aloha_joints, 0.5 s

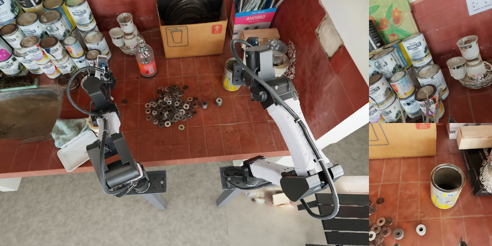R joints 16 62 77 -50 16 11, 312 -182 336, 83 -2 -55, -3 -100 0, 45. L joints 21 75 41 34 11 22, 409 358 286, 98 19 0, 17 -91 -38, 35. Camera -198 44 902, 47 -1 -88, -5 -100 -2
[0.365, 1.305, 0.710, 0.589, 0.190, 0.392, 0.38, 0.287, 1.087, 1.344, -0.870, 0.272, 0.185, 0.49]

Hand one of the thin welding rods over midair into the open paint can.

[0.333, 1.426, 0.772, 0.650, 0.133, 0.435, 0.37, 0.287, 1.087, 1.345, -0.870, 0.271, 0.185, 0.48]
